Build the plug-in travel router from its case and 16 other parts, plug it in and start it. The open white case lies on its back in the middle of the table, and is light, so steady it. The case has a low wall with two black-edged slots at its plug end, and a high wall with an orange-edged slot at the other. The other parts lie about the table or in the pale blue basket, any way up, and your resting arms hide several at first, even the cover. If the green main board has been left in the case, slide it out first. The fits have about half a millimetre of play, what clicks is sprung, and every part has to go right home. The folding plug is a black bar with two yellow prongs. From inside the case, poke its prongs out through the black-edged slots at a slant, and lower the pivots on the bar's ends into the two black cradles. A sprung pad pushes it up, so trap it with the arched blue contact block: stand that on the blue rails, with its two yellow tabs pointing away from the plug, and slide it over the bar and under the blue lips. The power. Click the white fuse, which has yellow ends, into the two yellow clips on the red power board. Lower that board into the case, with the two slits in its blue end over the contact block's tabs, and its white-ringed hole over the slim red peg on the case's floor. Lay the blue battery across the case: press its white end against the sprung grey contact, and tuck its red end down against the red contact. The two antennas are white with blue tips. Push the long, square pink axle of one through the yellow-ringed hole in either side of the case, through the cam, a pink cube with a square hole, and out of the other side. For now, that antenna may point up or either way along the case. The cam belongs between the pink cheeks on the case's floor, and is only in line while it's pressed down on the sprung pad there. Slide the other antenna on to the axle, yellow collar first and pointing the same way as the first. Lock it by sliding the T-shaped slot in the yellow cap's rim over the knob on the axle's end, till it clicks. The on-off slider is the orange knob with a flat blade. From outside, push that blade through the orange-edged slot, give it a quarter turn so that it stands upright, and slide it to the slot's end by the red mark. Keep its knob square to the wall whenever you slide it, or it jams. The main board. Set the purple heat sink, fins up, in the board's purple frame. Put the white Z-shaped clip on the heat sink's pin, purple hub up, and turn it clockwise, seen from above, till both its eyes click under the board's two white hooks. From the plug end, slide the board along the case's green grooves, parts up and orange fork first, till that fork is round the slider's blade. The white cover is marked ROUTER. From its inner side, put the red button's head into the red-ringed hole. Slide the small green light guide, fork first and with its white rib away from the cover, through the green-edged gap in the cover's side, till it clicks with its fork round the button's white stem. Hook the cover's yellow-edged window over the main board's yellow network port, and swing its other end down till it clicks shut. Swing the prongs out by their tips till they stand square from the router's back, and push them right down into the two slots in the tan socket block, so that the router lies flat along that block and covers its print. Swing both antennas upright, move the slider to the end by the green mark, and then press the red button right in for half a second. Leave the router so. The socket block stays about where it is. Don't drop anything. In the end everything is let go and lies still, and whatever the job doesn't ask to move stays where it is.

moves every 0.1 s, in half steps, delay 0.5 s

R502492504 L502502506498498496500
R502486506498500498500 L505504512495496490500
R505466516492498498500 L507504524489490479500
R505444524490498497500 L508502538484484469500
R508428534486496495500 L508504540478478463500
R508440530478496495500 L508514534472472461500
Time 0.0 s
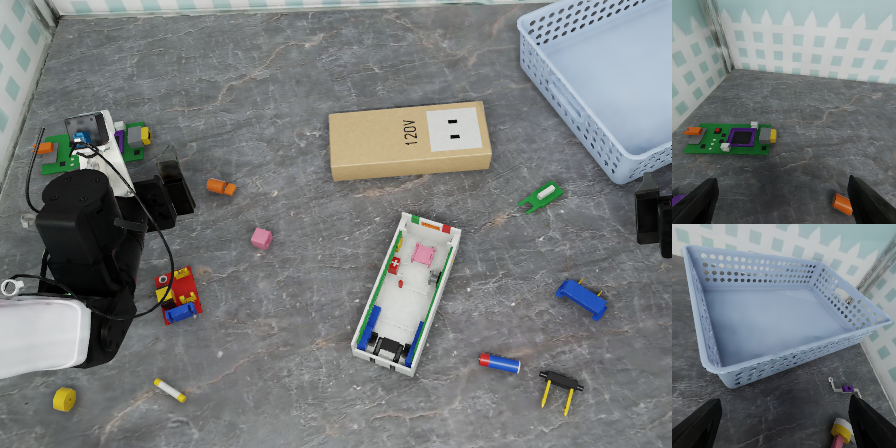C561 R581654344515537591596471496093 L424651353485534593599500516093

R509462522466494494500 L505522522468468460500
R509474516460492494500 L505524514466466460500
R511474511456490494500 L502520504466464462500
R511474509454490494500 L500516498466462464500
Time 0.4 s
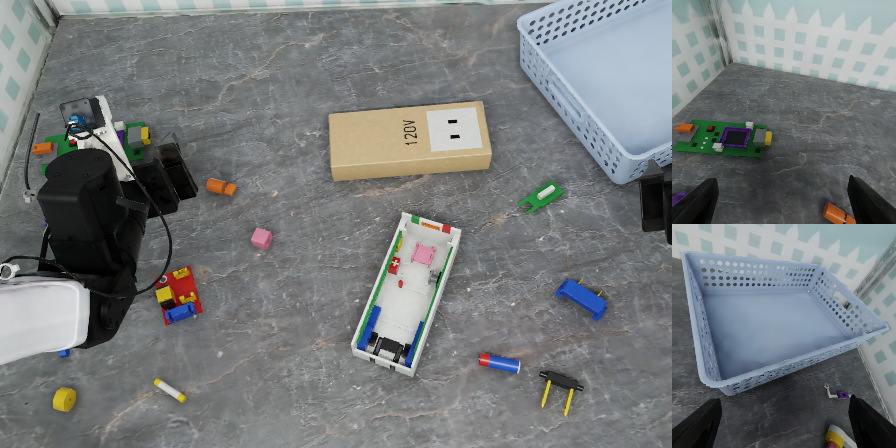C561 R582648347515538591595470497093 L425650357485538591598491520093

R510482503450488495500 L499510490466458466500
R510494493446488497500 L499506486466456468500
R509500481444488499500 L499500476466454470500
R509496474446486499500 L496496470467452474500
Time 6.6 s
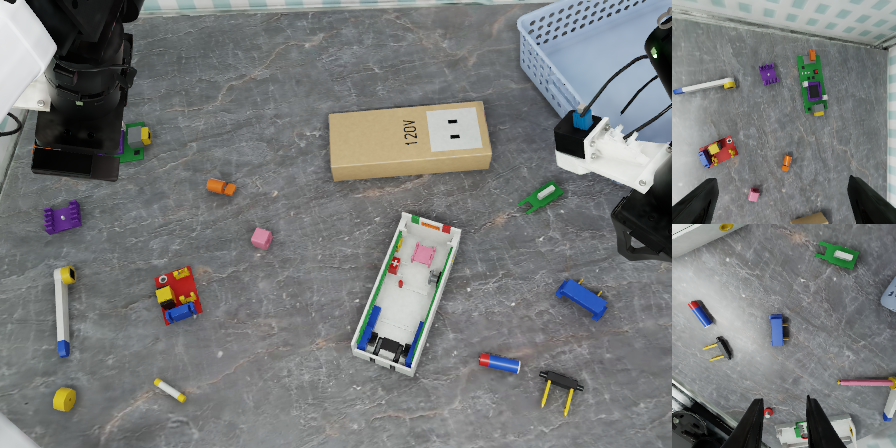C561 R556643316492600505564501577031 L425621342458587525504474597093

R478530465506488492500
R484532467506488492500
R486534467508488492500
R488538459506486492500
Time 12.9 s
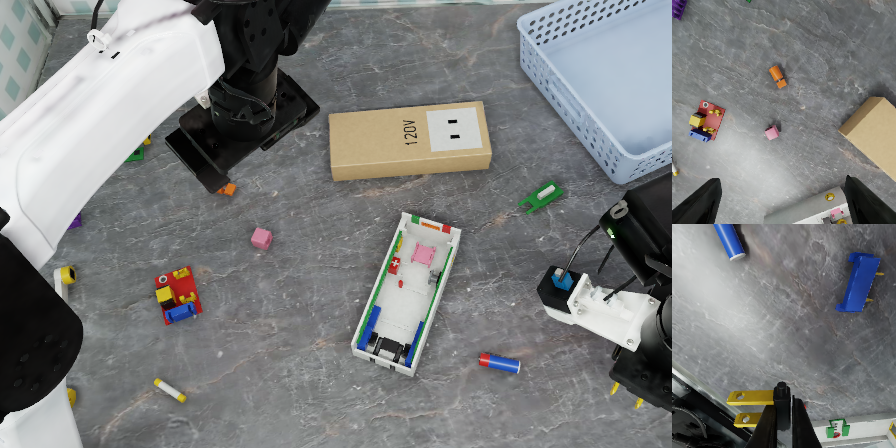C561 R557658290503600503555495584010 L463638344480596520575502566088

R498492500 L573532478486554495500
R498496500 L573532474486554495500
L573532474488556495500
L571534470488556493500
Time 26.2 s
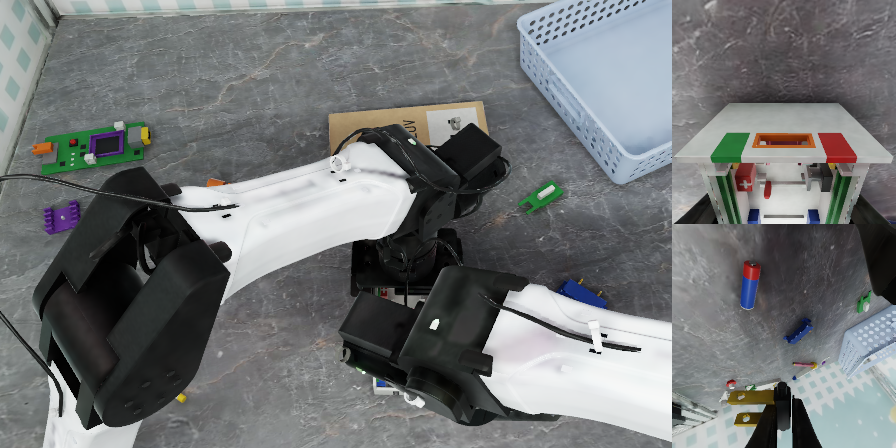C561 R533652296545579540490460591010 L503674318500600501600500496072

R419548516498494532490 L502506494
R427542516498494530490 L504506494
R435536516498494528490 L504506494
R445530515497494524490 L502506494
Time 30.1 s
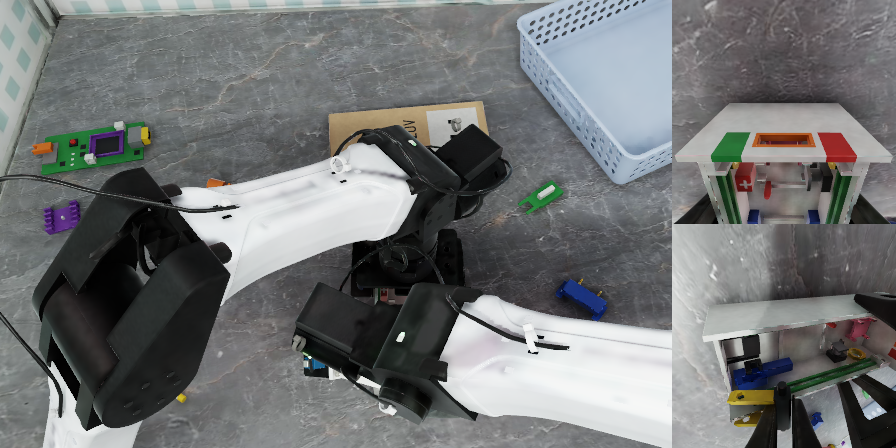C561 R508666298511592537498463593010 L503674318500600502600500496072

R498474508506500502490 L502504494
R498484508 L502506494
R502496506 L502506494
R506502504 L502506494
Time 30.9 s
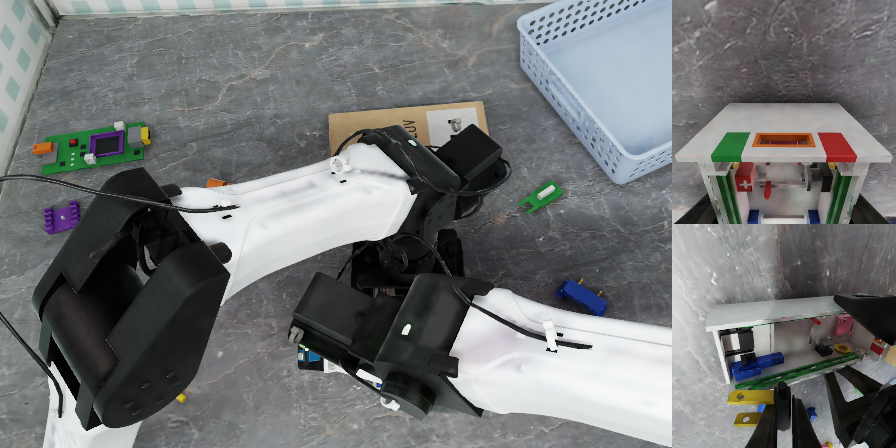C561 R507661299509592538499462592010 L503674318500600502600500496072

R500504500 L502506494
R500504498 L502506494
R500504500 L504506494
R500504500 L504506494
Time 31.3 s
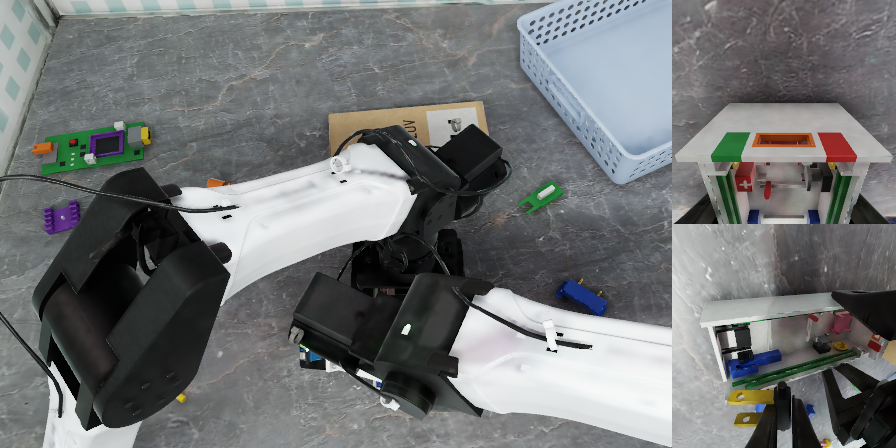C561 R508661299510592539499461592010 L503674318500600502600500496072

R500504500 L504506494
R500504498 L502504494
R500504498 L502506494
R500504500 L502506494
L504506494
R500504500 L504506494
L502506494
L502506494
L504506494
L504506494
L502506494
L502506494
R495504482494498502490 L502506494
R488508463490494505490 L504506494
R483512437482490505490 L502506494
R479516413474486507490 L502506494
R479516401470486510490 L504506494
R486512397468488510490 L502506494
R490506394468488510490 L502506494
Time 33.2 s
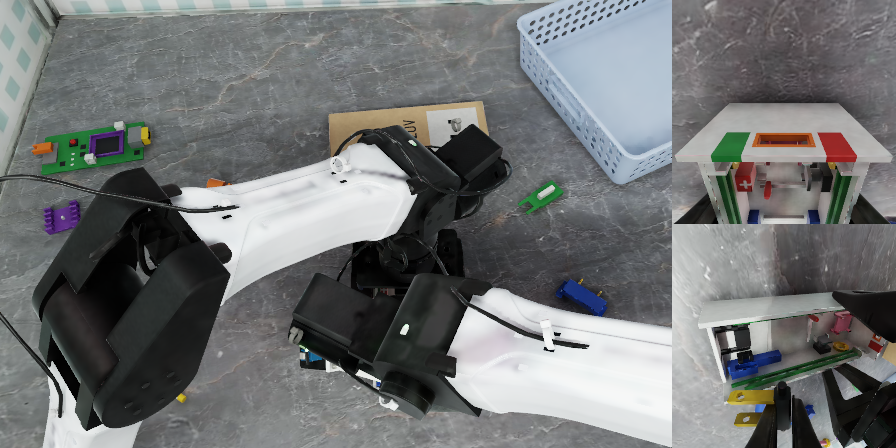C561 R508661299510592539498461592010 L503674318500600502600500496072

R490500394467490512490 L504506494
R496494418472494509490 L502506494
R500496416472494507490 L504506494
R501498410470494508490 L502506494
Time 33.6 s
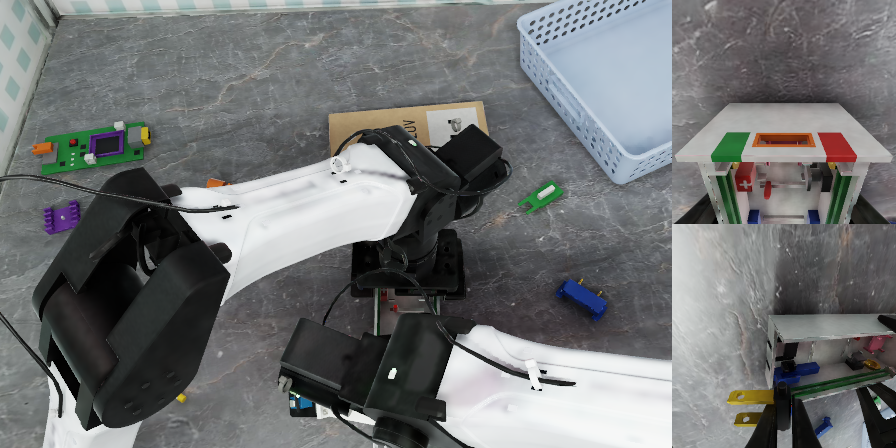C561 R504665288506595530490470595010 L503674318500600502600500496072

R502498396468492506490 L504506494
R502494420474496505490 L504506494
R495498448480500509490 L502506494
R492504468487504511490 L502506494
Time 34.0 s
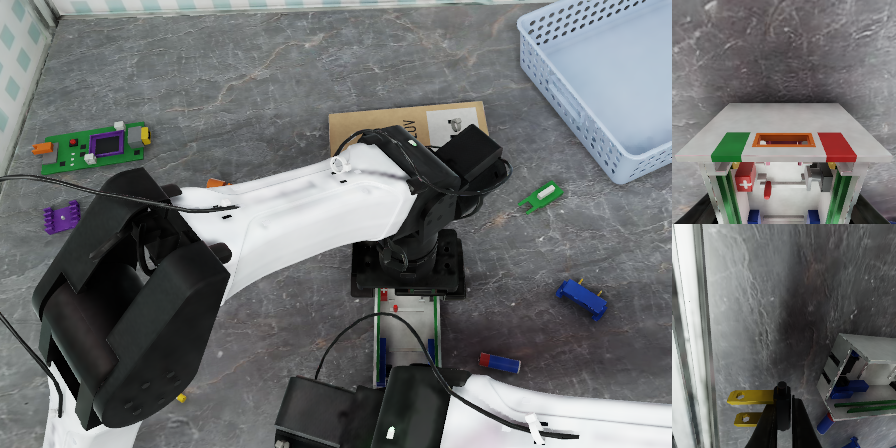C561 R502667275502598519483482597010 L503674318500600502600500496072

R486504509499508512490 L502506494
R478498545509514514490 L502506494
R476496571517518513490 L502506494
R483498563515514509490 L502506494
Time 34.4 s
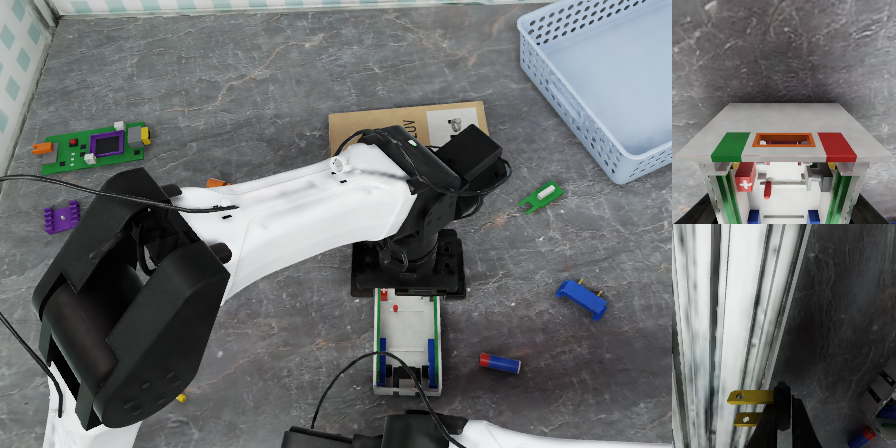C561 R502669263500600508478492597010 L503674318500600502600500496072

R486496567518514505490 L502506494
R488494575522514503490 L502506494
R489490591526516505490 L502506494
R488488577522512505490 L504506494
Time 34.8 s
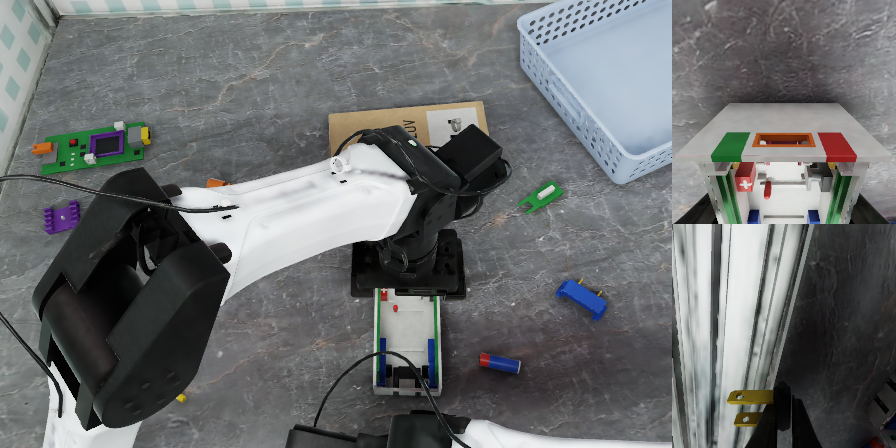C561 R501671265497600508481491598010 L503674318500600502600500496072

R492484577522510503490 L502506494
R494482572522510503490 L502506494
R494482574522510501490 L502506494
R498484570522510501490 L502506494
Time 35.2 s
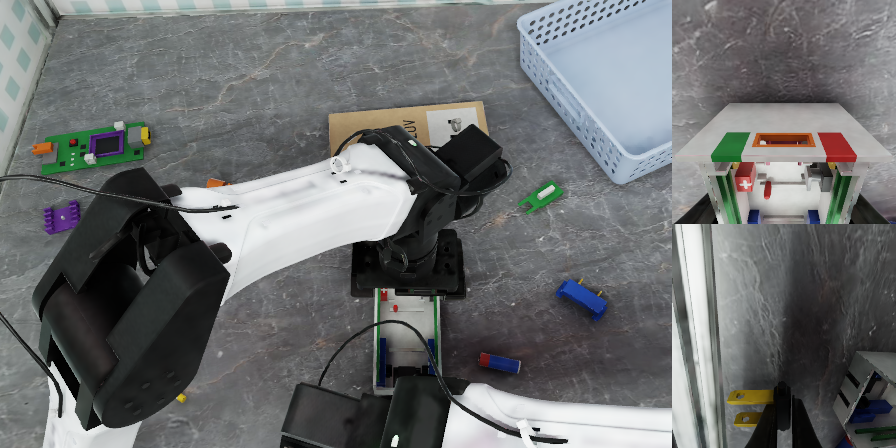C561 R501672275497598517490483598010 L503674318500600502600500496072

R495486556518508501490 L502506494
R496486544516506501490 L504506494
R496486538512506501490 L502506494
R496486536512506503490 L502506494
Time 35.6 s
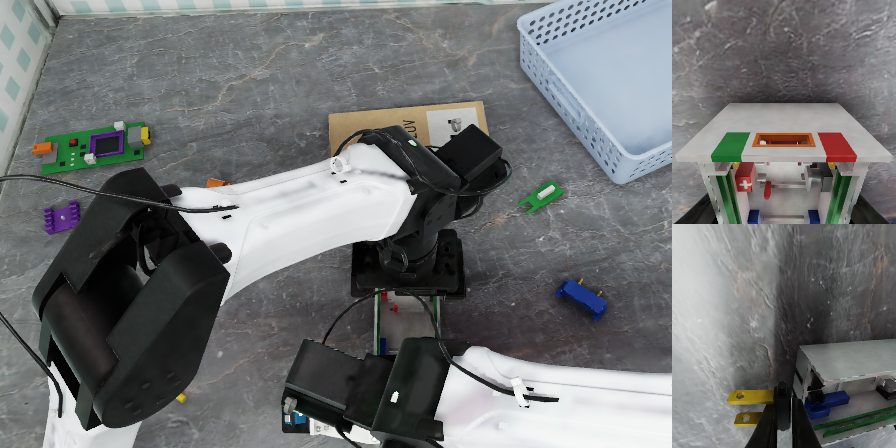C561 R501671287499596527496473596010 L503674318500600502600500496072

R496488536510506501490 L502506494
R498488536512506501490 L504506494
R500488540512506499490 L502506494
R502490540514506499490 L502506494
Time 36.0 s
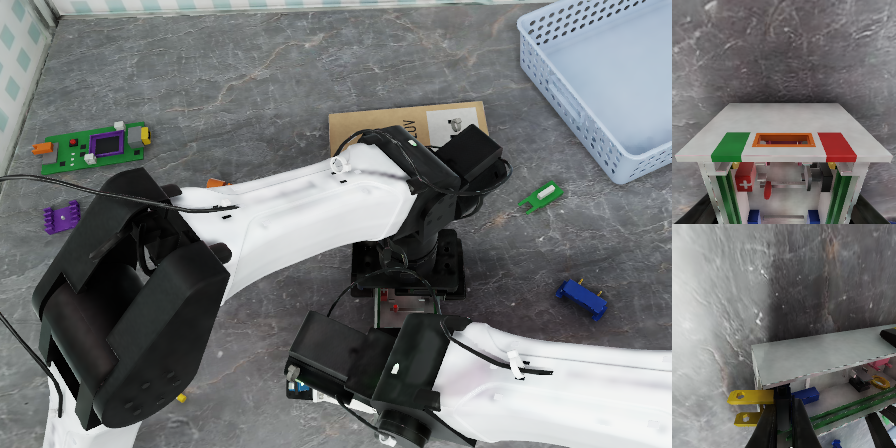C561 R502671294501594534500466594010 L503674318500600502600500496072

R504492538514506499490 L502506494
R504494534512506499490 L502506494
R504494532512506499490 L502506494
R504494532512506499490 L502506494
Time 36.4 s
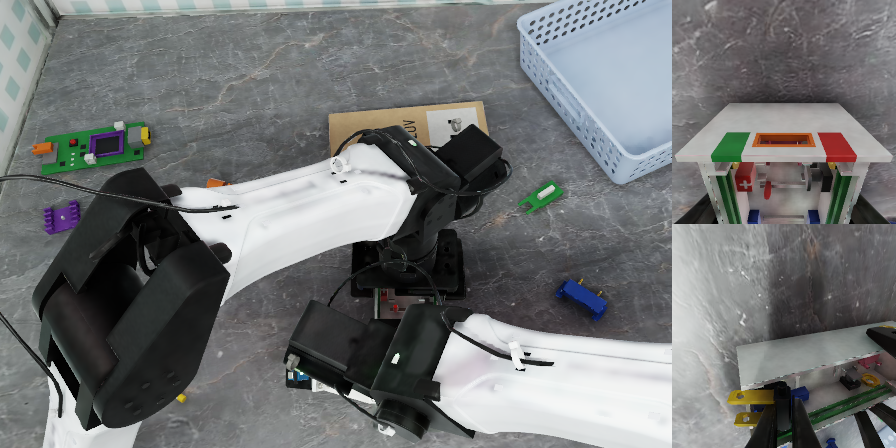C561 R502670296501593536501464593010 L503674318500600502600500496072

R504494532512506499490 L504506494
R504494532512506499490 L502506494
R502494530512504499490 L502506494
R496494506 L502506494
R489494491 L502506494
R489494485496496502490 L502506494
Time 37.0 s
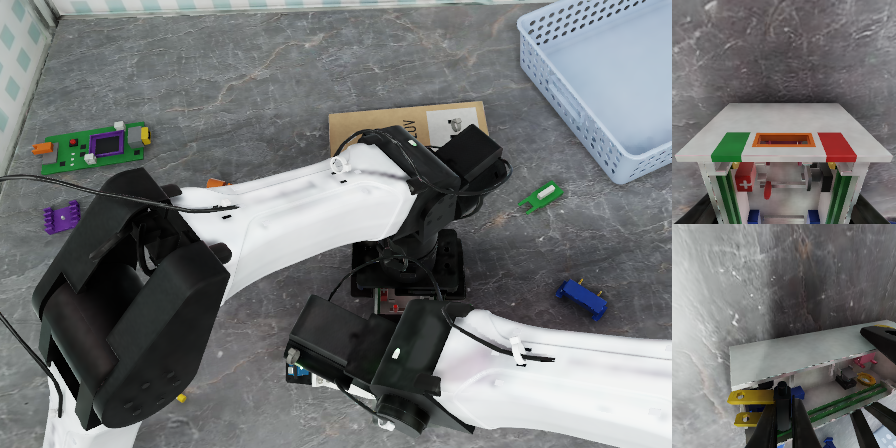C561 R502669297501593536502464593010 L503674318500600502600500496072

R489496487494496502490 L502506494
R491496488494498502490 L502506494
R497498490 L504506494
R501502490 L502506494
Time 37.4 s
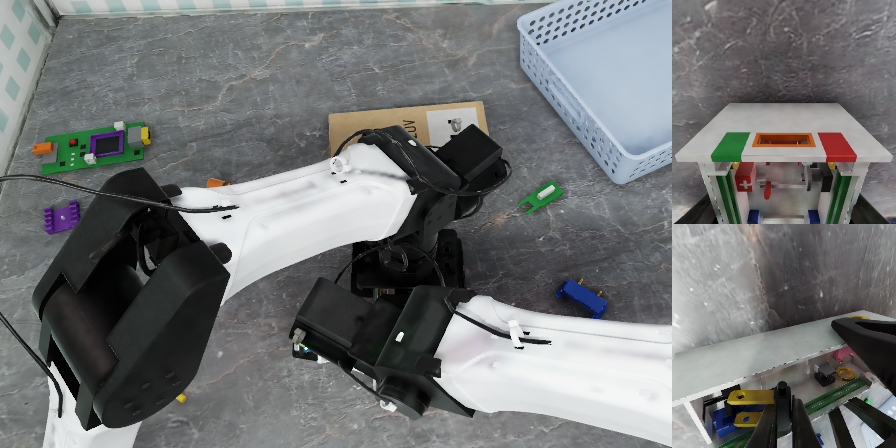C561 R504669303505590543505457590010 L503674318500600502600500496072

R502502492 L502504494
R502500496 L502506494
L502506494
L502506494
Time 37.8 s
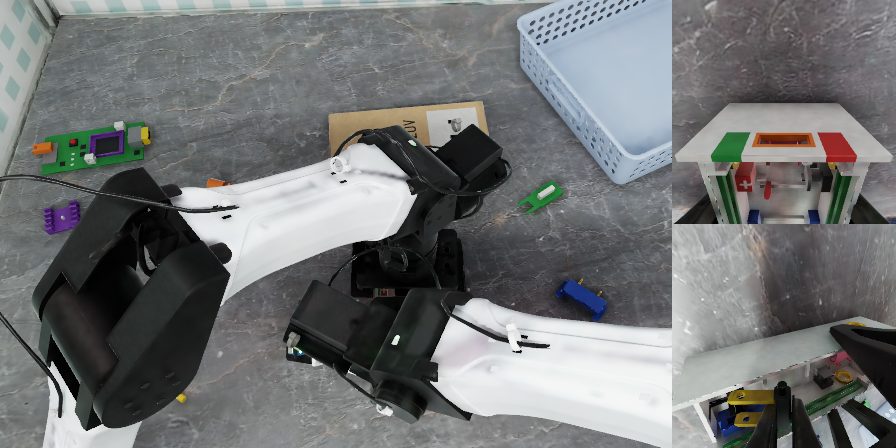C561 R502668303503590543504457590010 L503674318500600502600500496072

L502506494
L502506494
R498502498 L502506494
R496506496 L502506494
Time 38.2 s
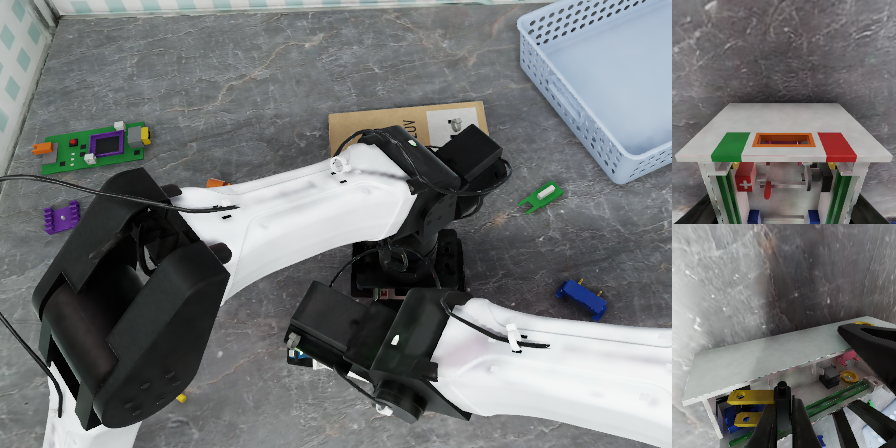C561 R502669301503591541504459591010 L503674318500600502600500496072

R496512496 L504504494
R498518496 L502506494
R500518498 L502506494
R502520498 L504506494
R504522494 L504504494
R506522494 L504506494
R508522492 L502506494
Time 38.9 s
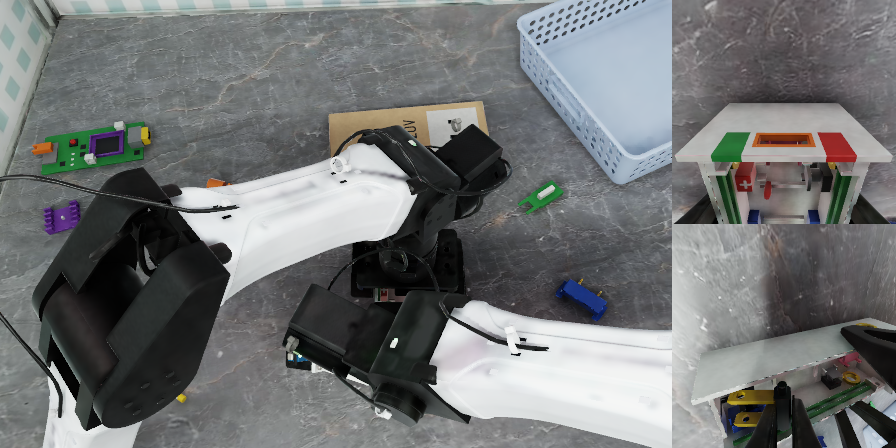C561 R502669301503591541503459591010 L503674318500600502600500496072

R510522493 L502506494
R510522495 L502504494
R510522495 L502506494
R510522497 L502506494
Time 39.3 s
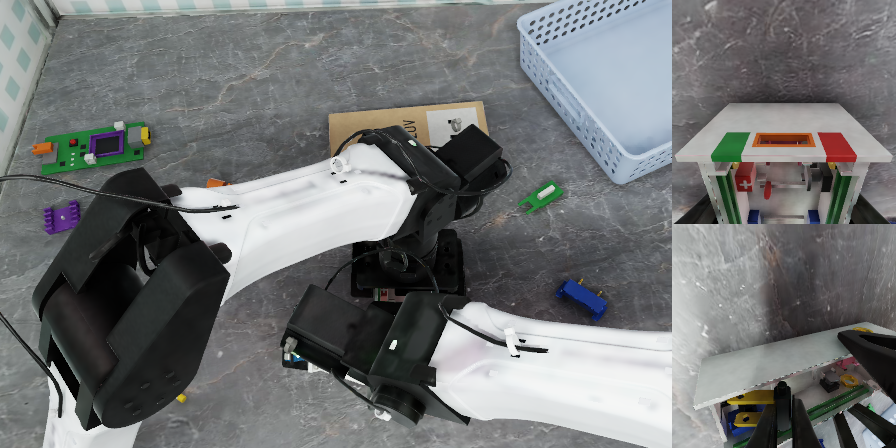C561 R501669301501591541503458591010 L503674318500600502600500496072

R508518498 L502506494
R504514498 L502504496
R502506500 L502506494
L504504494
L502506494
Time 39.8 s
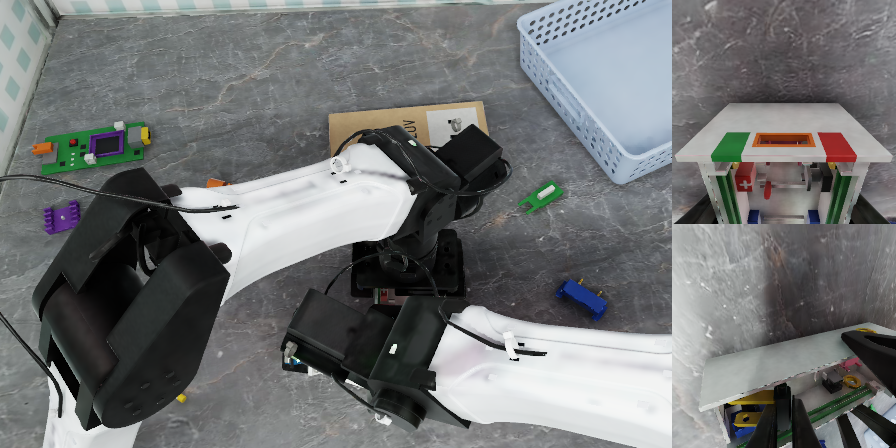C561 R501670300501591541503459591010 L503674318500600502600500496072

L502506494
L502504494
L502506494
L502506494
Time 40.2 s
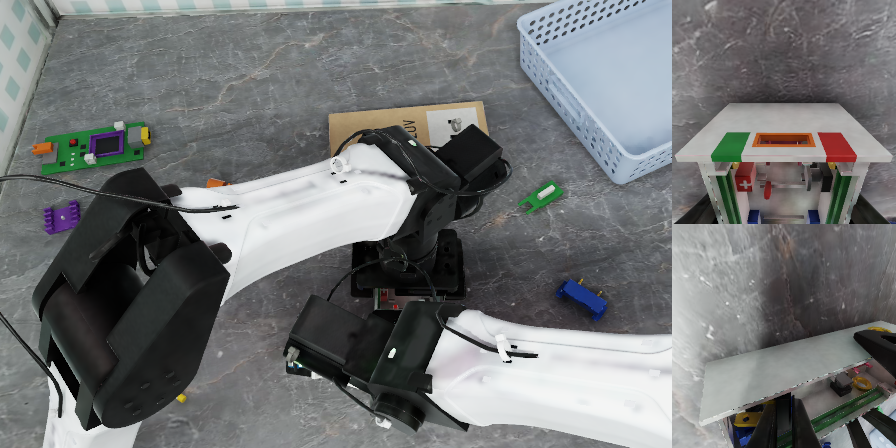C561 R502672300503591541504459591010 L503674318500600502600500496072

L502506494
L502504494
L502506494
L502506494
L502506494
L502506494
L502506494
L502506494
L504506494
L504504494
R500500502502500498490 L502504496
R502500502 L502504494
L502506494
R500500500502500498490 L502504494
R500502498 L502506494
R500502496 L502504496
L502504494
L502504494
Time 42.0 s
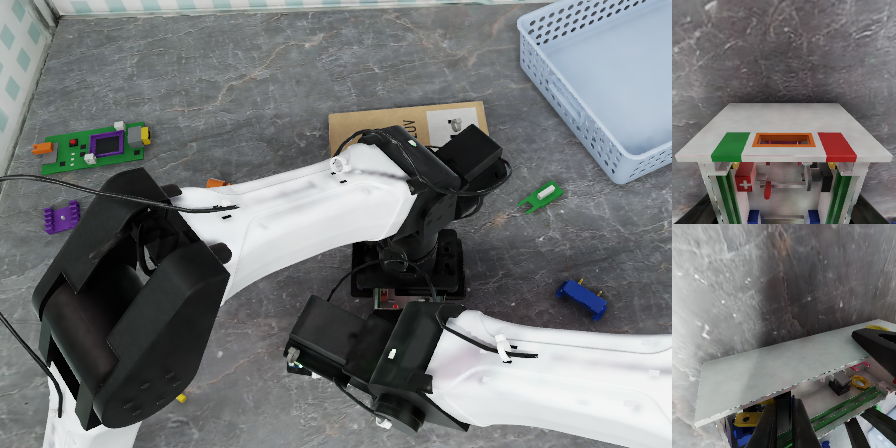C561 R502672300503591542504458591010 L503674318500600502600500496072

L502504496
L502504496
L502504496
L502504494
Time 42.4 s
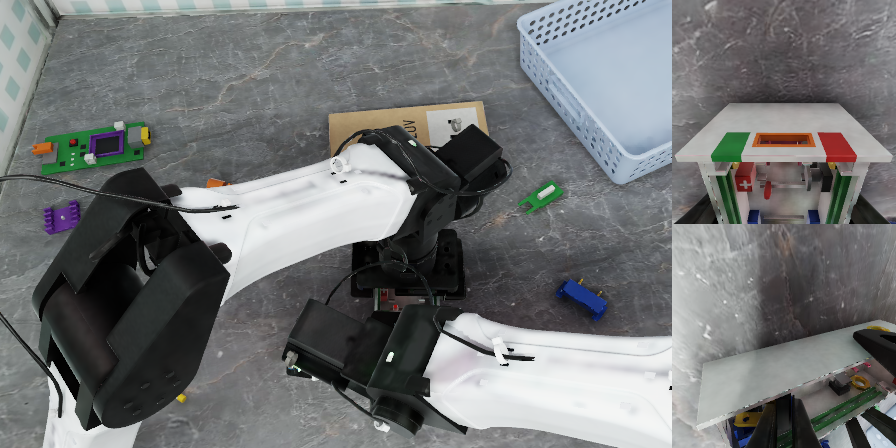C561 R502672300504591542503458590010 L503674318500600502600500496072

L502504494
L502504496
L502504494
L502506494
L502504496
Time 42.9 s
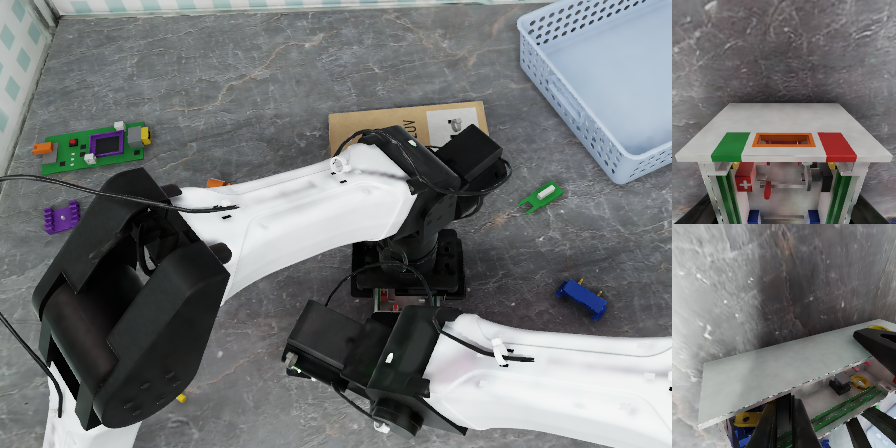C561 R502672300504590542503457590010 L503674318500600502600500496072

L502504496
L502504494
L502504494
R500500498 L502506496
R502502494 L502504496
R502504492502500498490 L502504494
R500504492 L502504494
R498502494 L502506494
R500504494 L502504494
R500504492 L502504494
R499506488 L502506494
R499508486 L502506494
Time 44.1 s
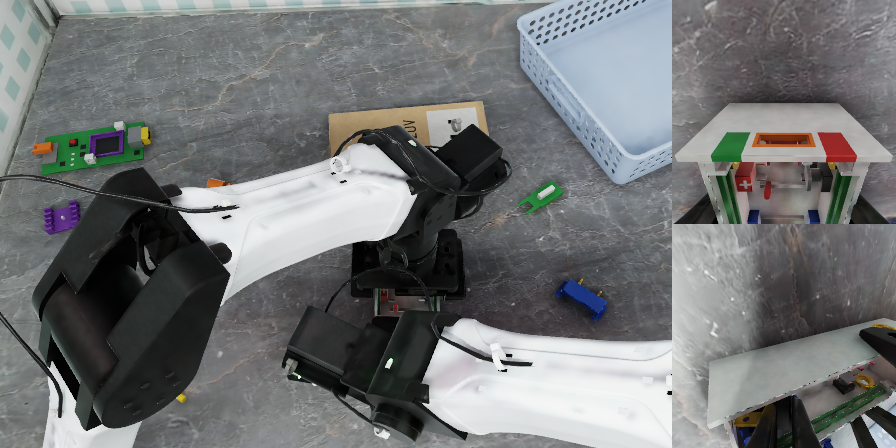C561 R502672299504590543503457590010 L503674318500600502600500496072

R499506490 L502504496
R500504494 L502504494
R500504498 L502504496
L502504496
